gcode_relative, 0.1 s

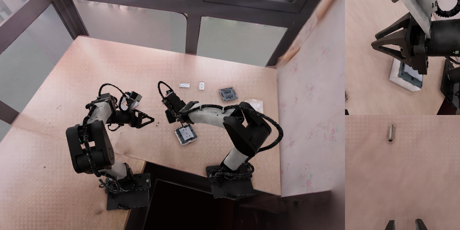R 309 -9 62, 53 16 -83, 30 -95 1, 19. L 253 112 140, 10 -91 -41, -63 -38 68, 94. Camera -142 23 865, 48 -3 -88, -10 -99 -2

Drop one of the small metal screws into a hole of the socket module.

T1 G91 G1 X11.5 Y6.9 Z-6.8 A1.1 B-2.9 C-0.9 S13.7
T2 G91 G1 X0.0 Y0.0 Z0.0 A0.0 B0.0 C0.0 S94.0
